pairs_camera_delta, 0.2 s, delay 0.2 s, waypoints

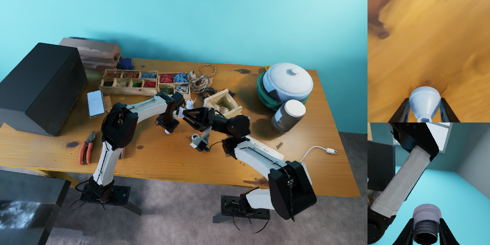R 5 -28 692, -95 -26 -16, 23 -29 -93, 32. L -80 36 1037, -2 50 86, 77 55 -31, 39. Camera 935, 2 -50 -86

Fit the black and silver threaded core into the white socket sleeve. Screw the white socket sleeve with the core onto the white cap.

R: position x=-1 y=+1 z=-1 rotation rx=-0.3 ry=-0.2 rz=+0.0 grip=-5 | L: position x=+2 y=-24 z=-102 rotation rx=-1.0 ry=+15.5 rz=-6.7 grip=-7
